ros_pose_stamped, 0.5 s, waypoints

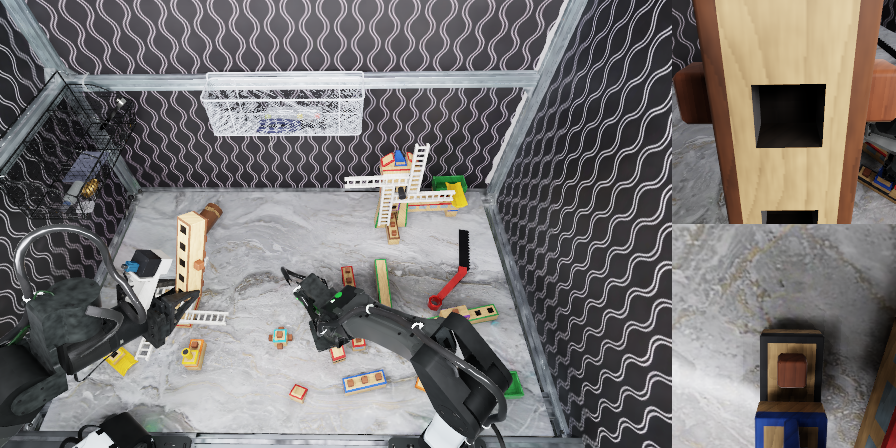R 240 -88 54, 20 7 -98, 32 -95 0, 5. L 205 157 339, 73 -53 -43, -59 -81 1, 32. Camera -101 -108 914, 62 1 -79, 1 -100 -1
right_pose: {position: {x: 0.2398, y: -0.0883, z: 0.0538}, orientation: {x: -0.981, y: -0.163, z: -0.107, w: 0.020}}
right_gripper: {position: 0.0053}
left_pose: {position: {x: 0.2047, y: 0.1574, z: 0.3393}, orientation: {x: 0.806, y: -0.257, z: 0.505, w: 0.169}}
left_gripper: {position: 0.0317}

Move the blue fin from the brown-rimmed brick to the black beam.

right_pose: {position: {x: 0.2381, y: -0.0896, z: 0.0495}, orientation: {x: -0.981, y: -0.161, z: -0.105, w: 0.017}}
right_gripper: {position: 0.0000}
left_pose: {position: {x: 0.2047, y: 0.1574, z: 0.3395}, orientation: {x: 0.806, y: -0.257, z: 0.506, w: 0.169}}
left_gripper: {position: 0.0000}
